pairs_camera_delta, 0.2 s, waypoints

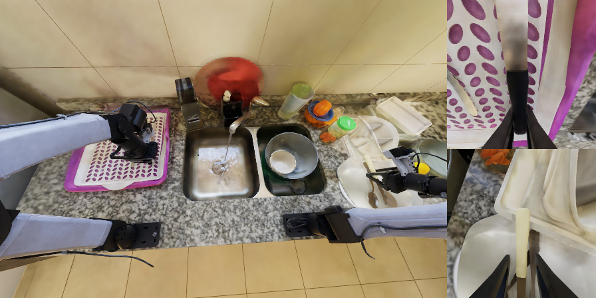R 589 96 547, -17 -8 98, 95 -27 14, 40. L -288 42 562, -2 42 91, 100 -5 5, 16. Camera 562, 3 -42 -91

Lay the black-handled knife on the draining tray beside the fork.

R: position x=+0 y=+0 z=+0 rotation rx=+0.0 ry=+0.0 rz=+0.0 grip=+1 | L: position x=-4 y=+6 z=-1 rotation rx=-1.9 ry=-0.2 rz=+0.6 grip=-16
